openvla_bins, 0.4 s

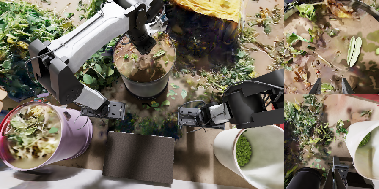R 502 17 535, 13 22 97, 7 97 -23, 5. L 11 -186 625, 19 13 97, 61 76 -22, 36. Camera 923, -5 -23 -97

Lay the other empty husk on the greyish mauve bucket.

129 157 123 126 128 139 9 164 130 129 124 129 147 97
